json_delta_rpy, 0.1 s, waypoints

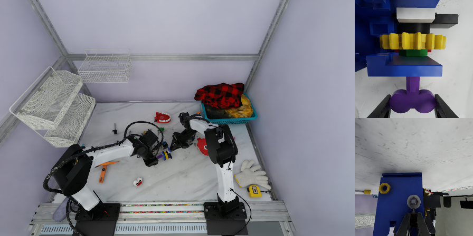R 304 -46 73, -34 65 -68, -89 -46 0, 9. L 250 57 54, 12 -24 -96, -88 -48 1, 54. Camera -105 -70 883, 62 -1 -79, -1 -100 1

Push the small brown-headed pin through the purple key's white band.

{"right": {"position": {"x": -0.3, "y": -0.1, "z": -9.5}, "rotation": {"roll": 0.4, "pitch": 0.4, "yaw": -0.1}, "grip": 0.00}, "left": {"position": {"x": 0.0, "y": 0.0, "z": -0.1}, "rotation": {"roll": -0.2, "pitch": 0.3, "yaw": -0.2}, "grip": 0.15}}
